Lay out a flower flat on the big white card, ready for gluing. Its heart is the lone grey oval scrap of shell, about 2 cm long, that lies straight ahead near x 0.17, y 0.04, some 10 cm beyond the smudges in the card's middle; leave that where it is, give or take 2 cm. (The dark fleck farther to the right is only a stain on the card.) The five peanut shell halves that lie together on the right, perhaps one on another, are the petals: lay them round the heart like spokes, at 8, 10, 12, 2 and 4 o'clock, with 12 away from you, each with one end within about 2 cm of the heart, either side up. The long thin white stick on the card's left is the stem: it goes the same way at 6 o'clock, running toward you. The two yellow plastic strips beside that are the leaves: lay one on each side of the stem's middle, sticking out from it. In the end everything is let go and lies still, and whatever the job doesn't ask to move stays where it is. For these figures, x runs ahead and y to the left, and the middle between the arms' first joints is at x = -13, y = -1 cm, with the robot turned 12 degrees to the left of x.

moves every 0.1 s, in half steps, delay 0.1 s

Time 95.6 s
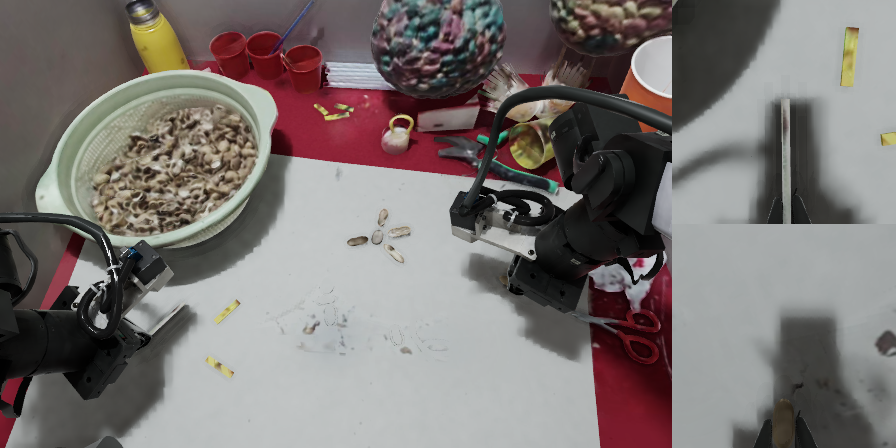C561 R550630301485599506548502587011 L439632286525593529577499436004

L506486513508500497497
L506490508
L503494505
hold
hold
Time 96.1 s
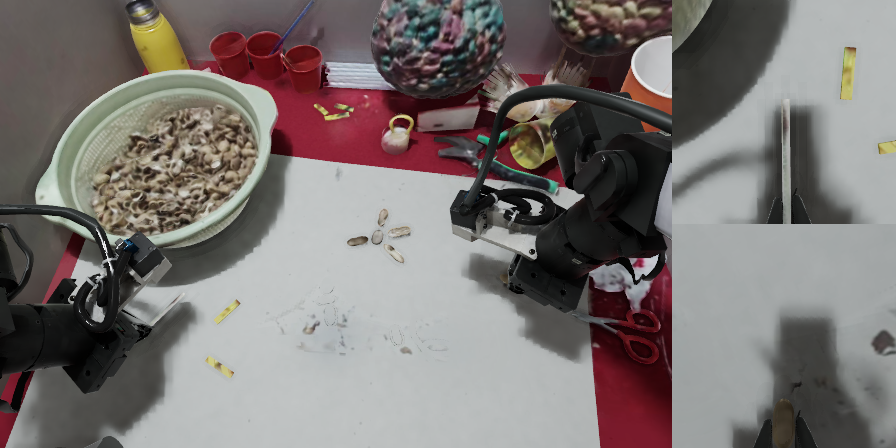C561 R550630301485599507548501587011 L440630288526591532577500436004

hold
hold
R486492508500506500500
R472484515498512501500
R449482531500514500500
R436490541500516500500
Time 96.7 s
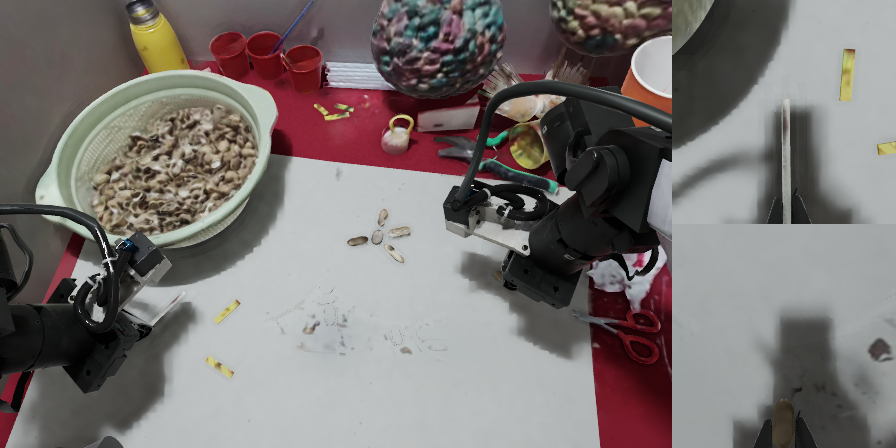C561 R547628302485599508549500587011 L440629288526591532577500436004

R427502542496518501500
R454512525492518499500
R454512528493518500500
R445512534494518499500
R428512541494518499500
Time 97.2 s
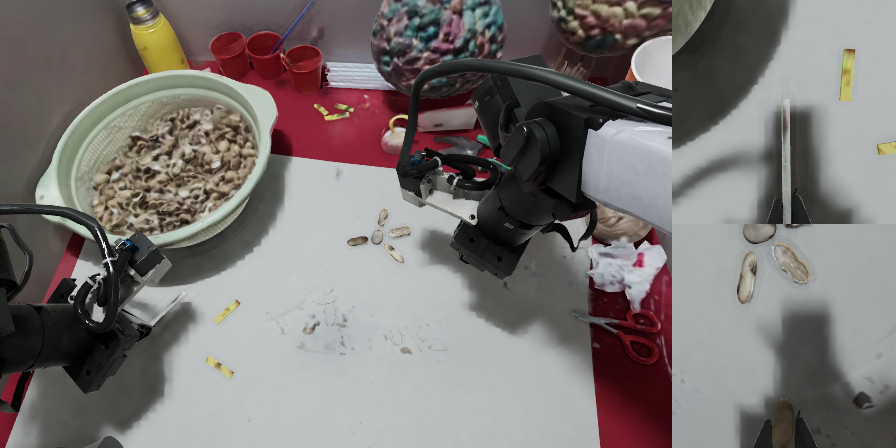C561 R535625309485598510554499584011 L440629288526591532577500436004

R452514529494516499500
R452516529494518499500
R445518534493518497500
R428522541493516497500
R451522527493514497500
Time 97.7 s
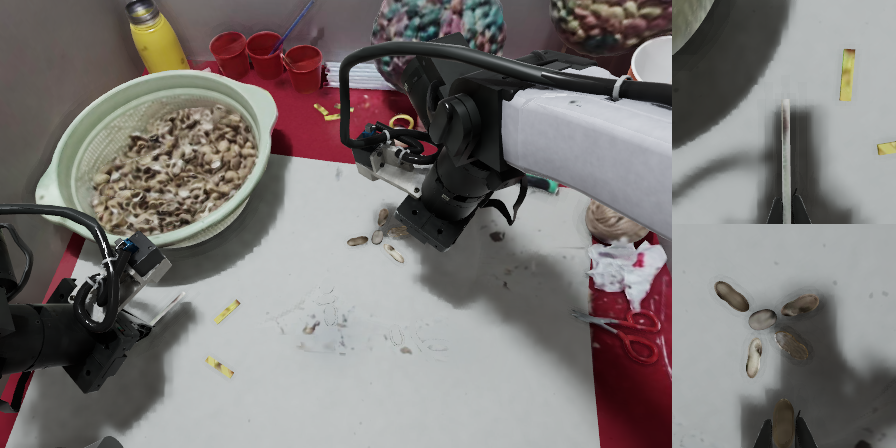C561 R522625317486598511560500580011 L440629288526591532577500436004

R454524528496516498500
R450524533496516498500
R442526536496514498500
R457528526493512497500
R468534520495516496500
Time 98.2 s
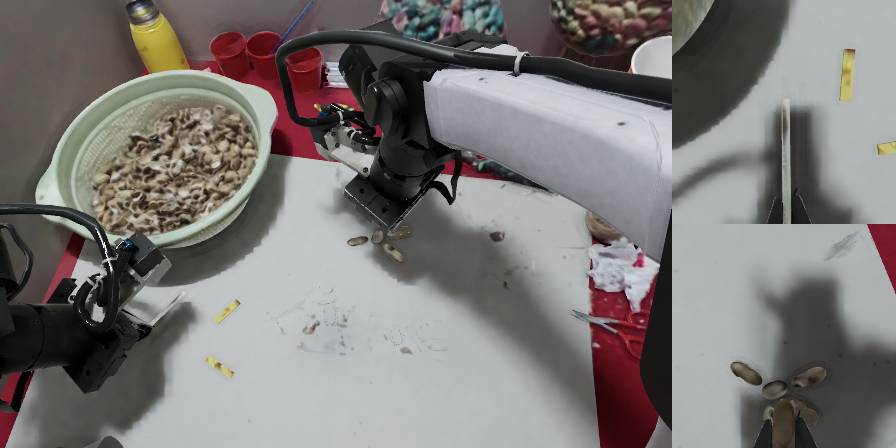C561 R509627324486598511565501576011 L440629288526591532577500436004

R474536519495516496500
R478538513495516496500
R487540509496512498500
R493540507498510497500
R497542507498508497500
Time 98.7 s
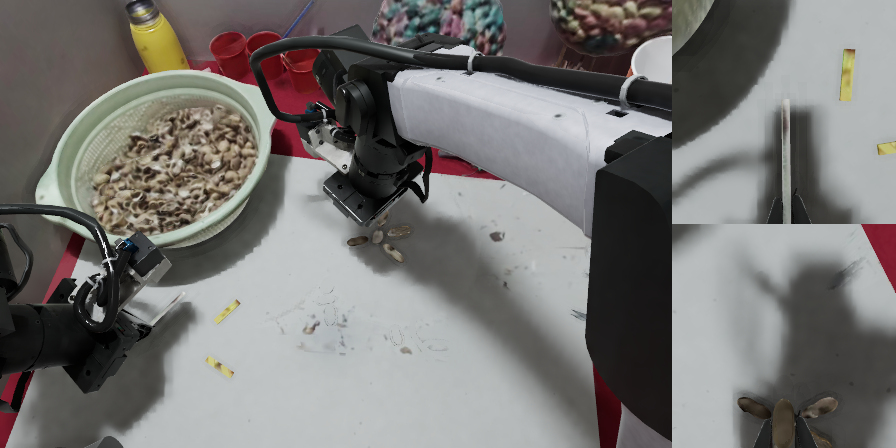C561 R505629325487598511570501572011 L440629288526591532577500436004

R500548500495506496500
R503550498495504496500
R504552495494504495500
R506552491491504494500
R506548488491504494500
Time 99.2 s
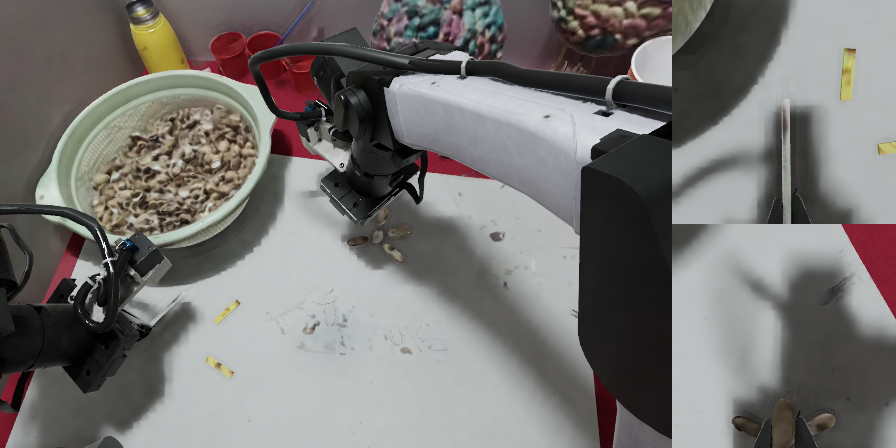C561 R504631327486598514571500570011 L440629288526591532577500436004

R505544489492502496500
R505540489494502495500
R506538491494502495500
R506538491492502496500
R506538491492502496500
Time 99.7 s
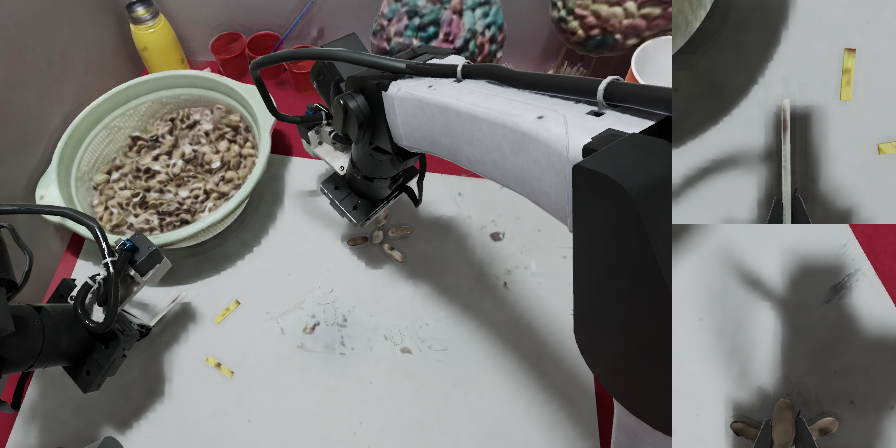C561 R504632327487598513572500570011 L440629288526591532577500436004

R506532491494502495500
R503520493
R500506500
hold
hold
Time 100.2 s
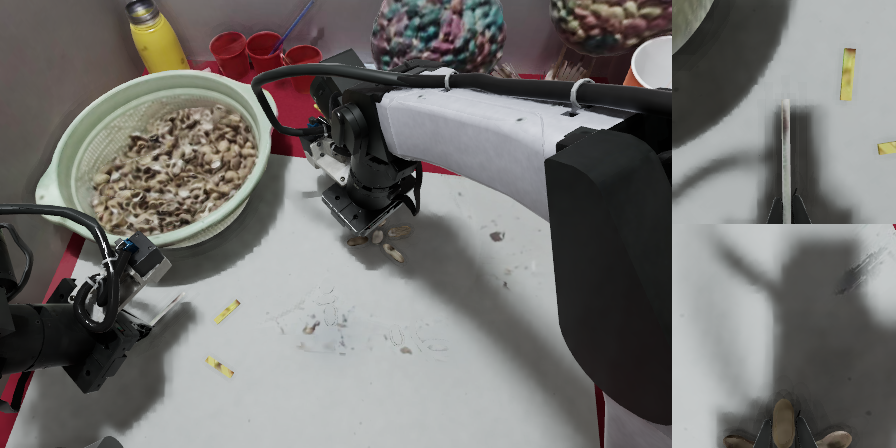C561 R505637326489599511572501569011 L440629288526591532577500436004

hold
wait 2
R500498500501498502514
R498498501501498502512
R500500500498498501506
hold
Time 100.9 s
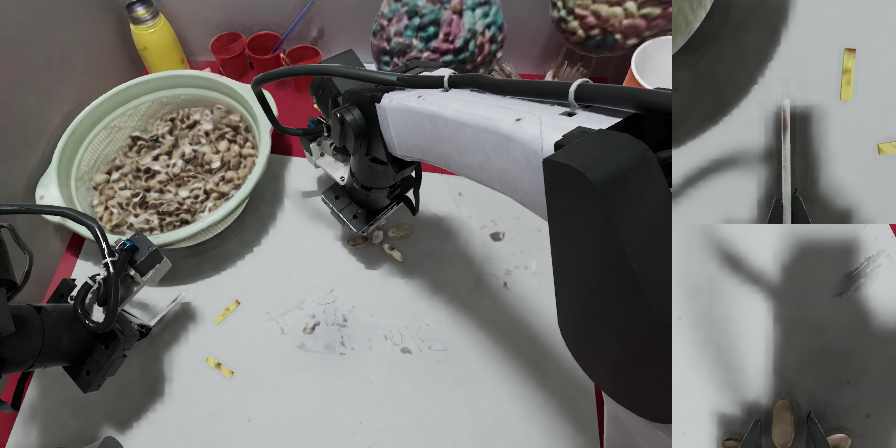C561 R505637326489599511573500569023 L440629288526591532577500436004

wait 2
R500478503505500504500
R497456507509500506500
R496448508509500506500
R496438508510500507500
R508426504509506506500
R520416503508512504500
R539412499508516504500 L510496503500496500497
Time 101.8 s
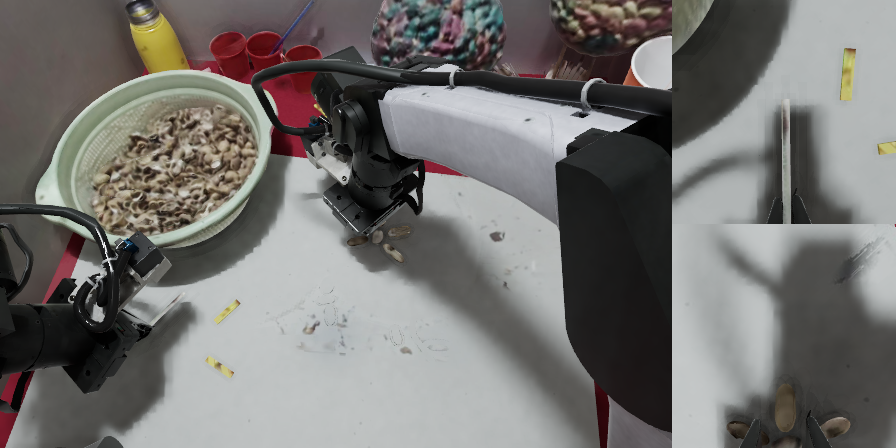C561 R507633323491599508573501569023 L440629288526591532577500436004

R557414501509520506500 L522490507500492500497
R572420498508520504500 L527488508499486498497
R577434487504520502500 L545490512498480497497
R577446480501518502500 L562494515498476497497
R577450477500516500500 L573498517495472496497
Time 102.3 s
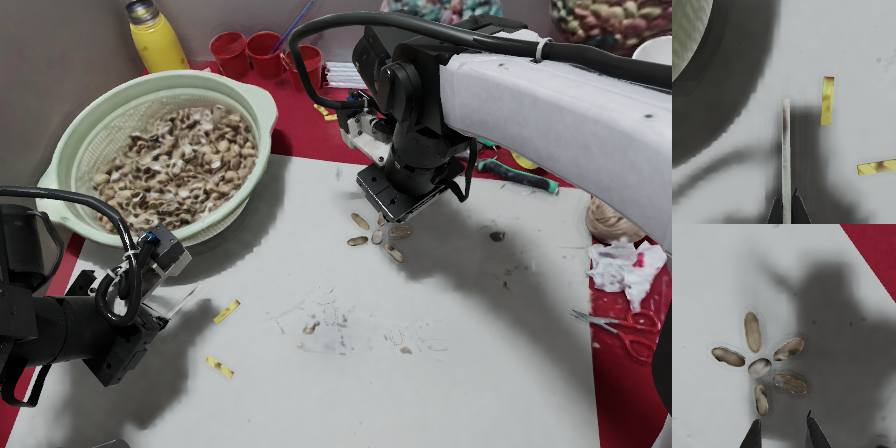C561 R517623322491599510579501562023 L447627290526591534576503435004

R557458484501512502500 L549502510493470497497
R556458485504512502500 L544504510490466497497
R562458480503512500500 L552504515494468499497
R574454477500512500500 L567502519496468498497
R557458484503508500500 L542504514494468499497
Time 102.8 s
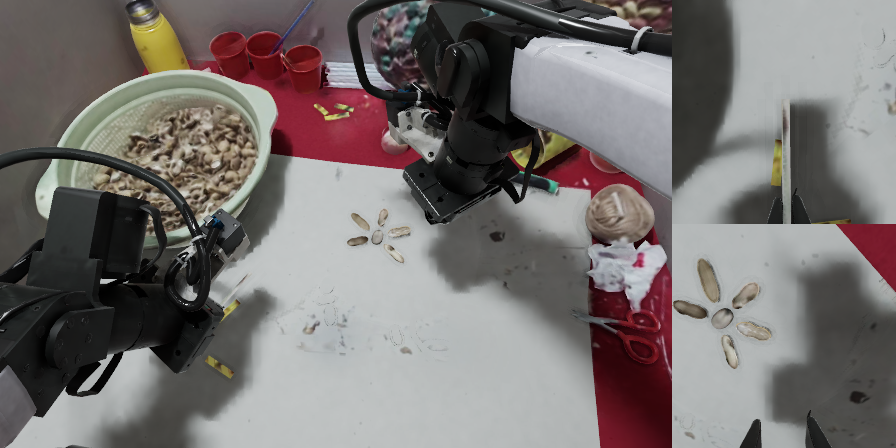C561 R529618318494600507585502553023 L463626293525590535579502439004

R554462483503508500500 L541502520496466501497
R561464476503508500500 L552496529500468500497
R574460472502512499500 L570490536503470500497
R557464480503508500500 L547484535504472499497
R555466481503508500500 L549484539506470498497
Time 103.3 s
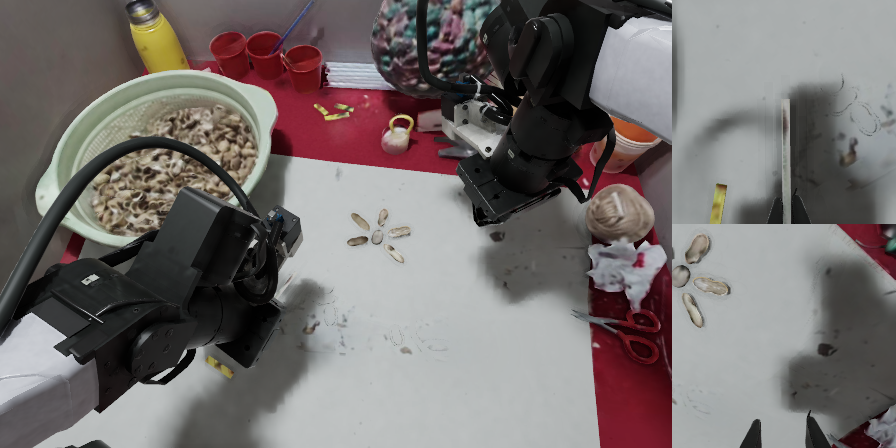C561 R542614314495600505588502547023 L476629294521592533584500446004

R561470476502508499500 L559486539506472498497
R574466472502510499500 L578488541506474498497
R554468479504508499500 L554488535506476498497
R555470478503508498500 L555490537506474498497
R564472472500508497500 L565492540507474500497
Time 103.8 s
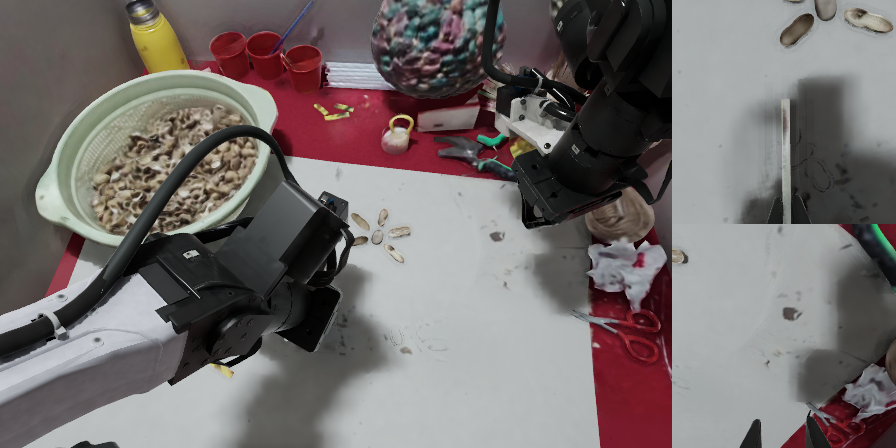C561 R553610311496600503592502540023 L489629297517592535589501454004

R575470471500510497500 L581494541508474497497
R554472479503506498500 L554492535508478497497
R548474481503504498500 L534492530508478497497
R545474480503506498500 L524494527508480497497
R551474481503508498500 L525496524506482498497
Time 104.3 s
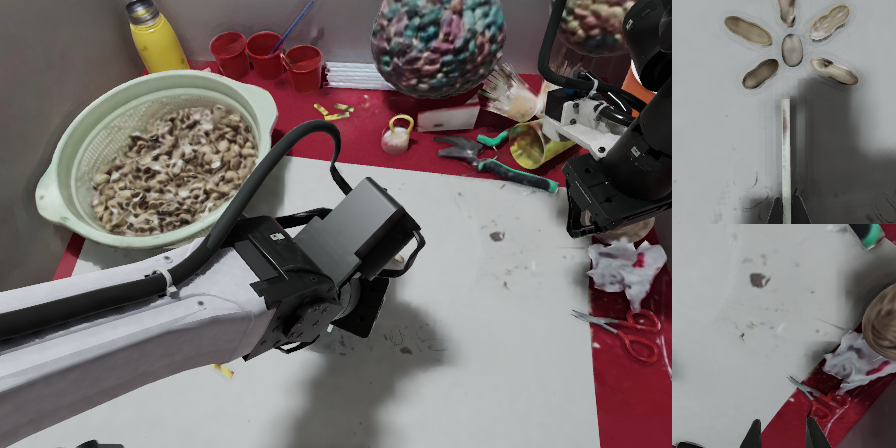C561 R563608307496600499594504534023 L499630300514592537592502462004

R546472485505506497500 L521498522506484498497
R538472488507504495500 L519496523506486498497
R531472492508502497500 L515494521507488500497
R527474493508504497500 L513498522509488499497
R525478494507506495500 L511502519508490497497
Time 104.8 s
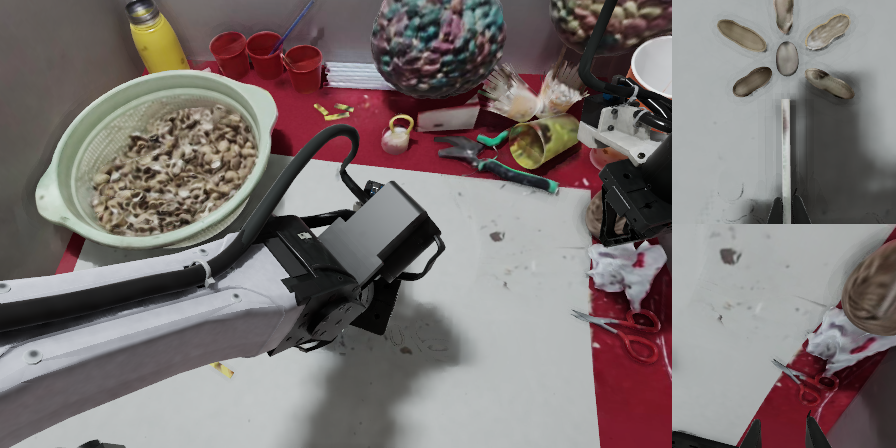C561 R570608304497600497595504530023 L502632301511592538594502467004

R524480495507508495500 L507508517506490498497
R524482493505510494500 L502514513504490502497
R523484494504510495500 L498518511502490503497
R518484494505508497500 L497514510502492503497
R514484495505506497500 L496508508504494502497
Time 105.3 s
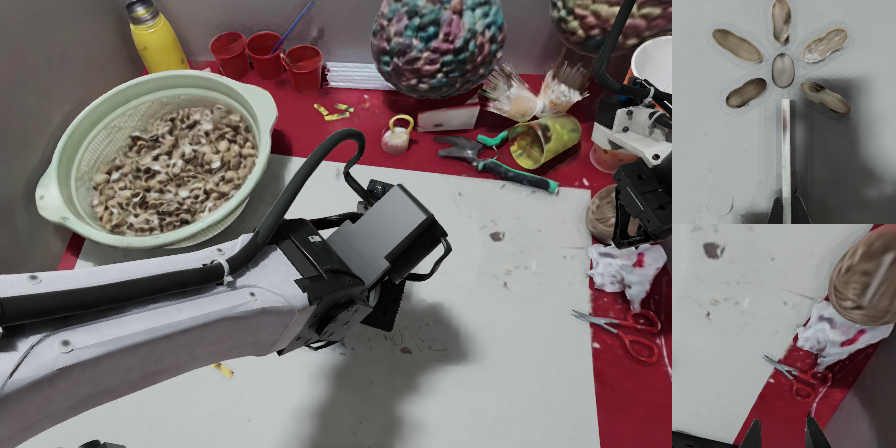C561 R573608303498600497596503527023 L504633302512591540595501470004

R511484495505506497500 L496506508504494502497
R509484496505504497500 L495506506502494503497
R509484496505504497500 L493508505502494503497
R509484496505504497500 L493508505502496503497
R508484497506504498500 L493506505
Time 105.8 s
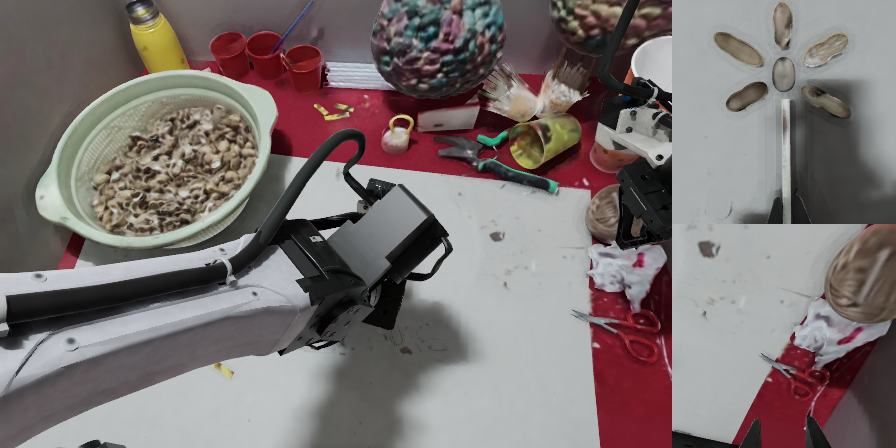C561 R574608303498600497596502526023 L504633303512591541596501471004

R505486497504504499500 L494506502
R502492499 L497504502
hold
hold
hold
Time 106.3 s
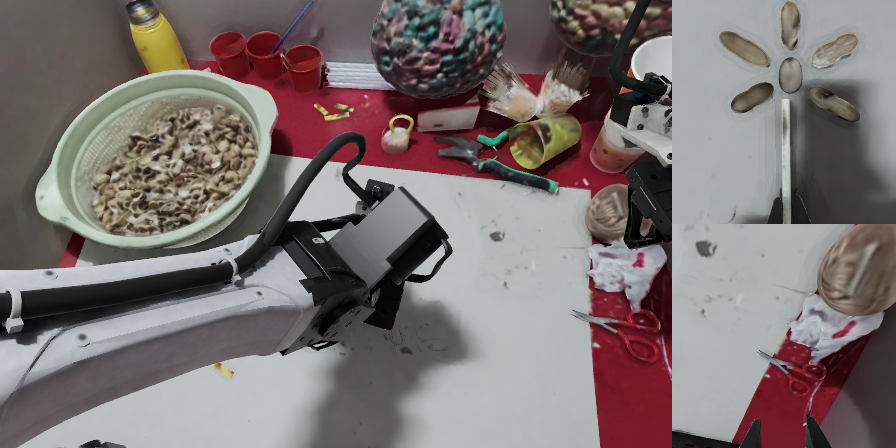C561 R574606303499600498597501525023 L503634303510590542596502472004

hold
L502504499
L503510498
L505516497
L504516495
L504510495
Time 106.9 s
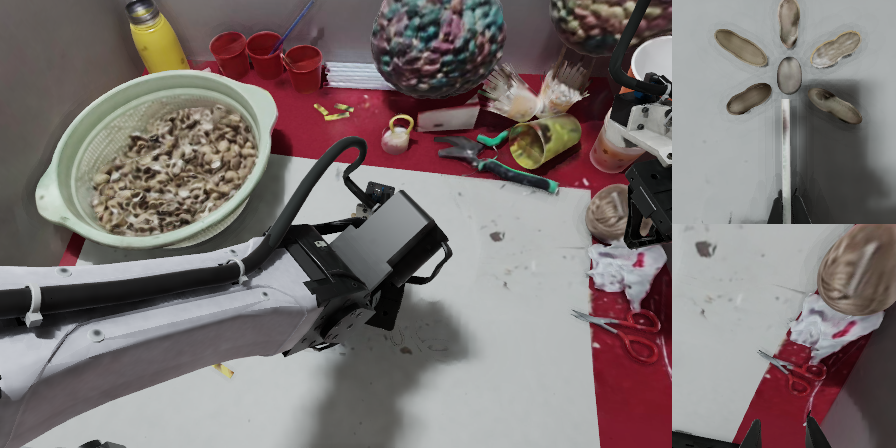C561 R574606303499600499597501524023 L504636303510590542596502472004

L502502496
hold
hold
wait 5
L500500500500500500517
L500500500500500500517
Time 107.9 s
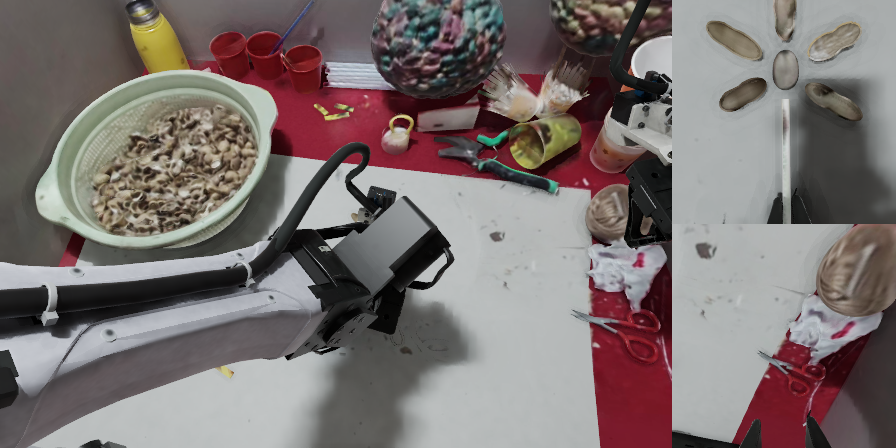C561 R575606303499600499597501524023 L504637303510590541596502472005

L500500500500500500512
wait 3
L503484505505500497500
L507468507509500491500
L507458507509500491500
L507452507509500491500
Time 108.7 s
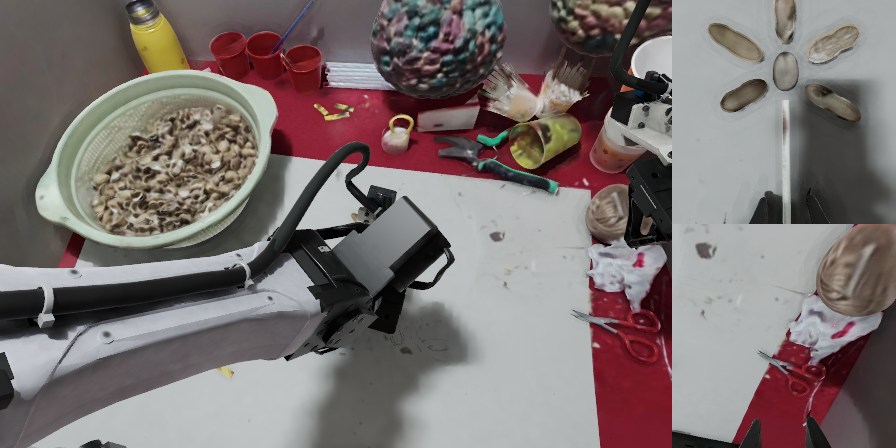C561 R575606303499600499597501524023 L504636303511590542596502472019

L492456503508508494500
L477458499508518494500
L449464494508524494500
L429476489505526497500
L428482488506526498500
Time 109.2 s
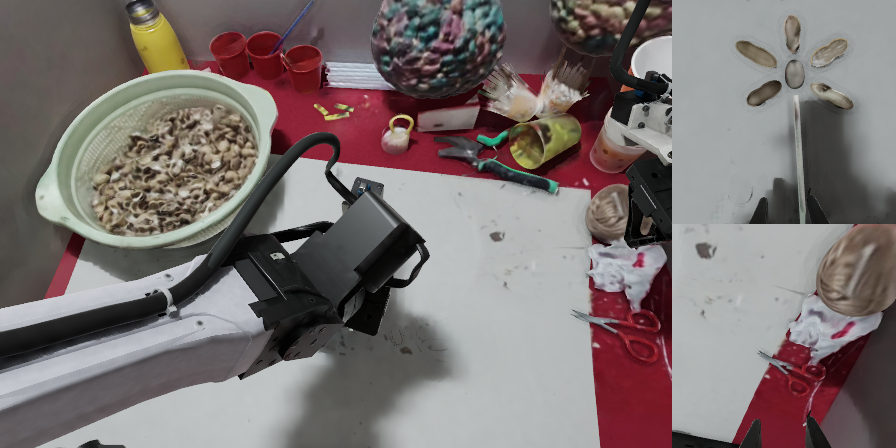C561 R575606303499600499597501524023 L499629302516587546594500467019

L431486485505530497500
L430488484505532497500
L434490483505532497500
L435492480504534499500
L432496477503536498500
